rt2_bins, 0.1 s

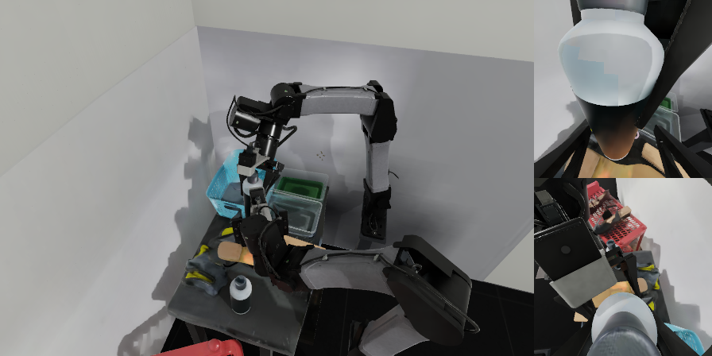R 338 13 261, 6 70 -72, 100 -10 -1, 47. L 325 19 205, 40 -89 -23, -90 -42 6, 85. Camera 156 517 821, 20 -70 -69, -96 -28 0

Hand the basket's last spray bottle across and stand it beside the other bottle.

0 128 128 128 128 128 128 244 128 127 128 128 128 127 16
